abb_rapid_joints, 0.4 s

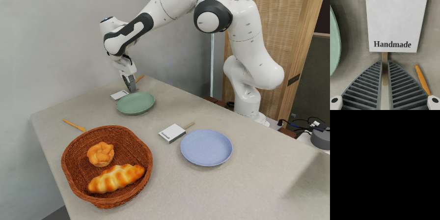R joints -2 23 -59 -105 15 113 -21, 321 -500 15, -12 0 -99, 0 -100 0, 9. Camera 745 412 514, -47 -69 -56, -78 62 -11
MoveAbsJ [-2.2,22.8,-59.4,-105.5,14.9,113.2,-21.1], vmax, fine, tool0;
g_MoveTo 9.0;

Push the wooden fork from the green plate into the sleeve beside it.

MoveAbsJ [-1.7,22.7,-59.6,-105.5,14.4,113.2,-19.5], vmax, fine, tool0;
g_MoveTo 24.0;
